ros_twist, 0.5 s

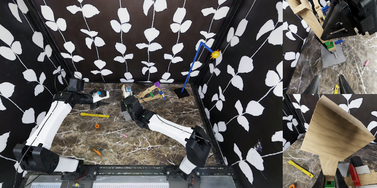R 363 45 273, 86 41 -31, 39 -91 -13, 15. L 331 150 282, 35 -73 -58, -92 -16 -35, 33. Camera -118 -48 892, 64 -1 -77, 0 -100 1

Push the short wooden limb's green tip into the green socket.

right_twist: {linear: {x: -0.001, y: 0.001, z: -0.001}, angular: {x: 0.00, y: -0.01, z: 0.00}}
right_gripper: {position: 0.000}
left_twist: {linear: {x: 0.000, y: 0.000, z: 0.000}, angular: {x: 0.00, y: 0.00, z: 0.00}}
left_gripper: {position: 0.033}
